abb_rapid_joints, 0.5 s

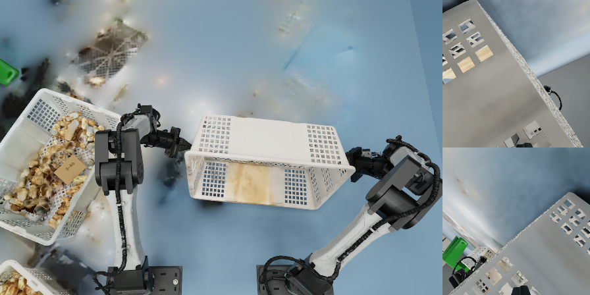R joints -44 142 95 -58 -46 14, 365 -391 149, 36 65 -67, -77 -19 -61, 0. L joints 3 149 99 -51 60 -50, 424 88 138, -5 -87 -49, 88 -27 40, 0. Camera 67 4 1059, 36 -1 -93, -1 -100 1
T_ROB_R: MoveAbsJ [-43.5,142.3,95.1,-58.3,-46.1,14.4], vmax, fine, tool0;
T_ROB_R: g_MoveTo 0.0;
T_ROB_L: MoveAbsJ [3.1,149.2,98.6,-50.6,60.2,-49.8], vmax, fine, tool0;
T_ROB_L: g_MoveTo 0.0;

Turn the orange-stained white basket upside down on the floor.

T_ROB_R: MoveAbsJ [-43.4,141.7,94.0,-60.2,-46.0,14.2], vmax, fine, tool0;
T_ROB_L: MoveAbsJ [3.2,146.7,98.7,-52.1,58.7,-50.1], vmax, fine, tool0;
